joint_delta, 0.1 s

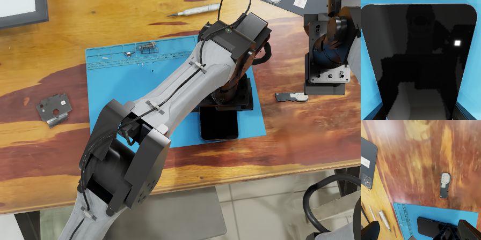R joints -9 93 74 -52 0 89, 358 -289 132, 33 -5 -94, -93 13 -33, 92. L joints -45 144 125 -71 0 -39, 340 -115 13, 0 0 -100, -10 -99 0, 76. Camera 15 -6 838, 35 -3 -94, -14 -99 -2

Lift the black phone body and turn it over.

R500500500500500500501 L502466488504504497489
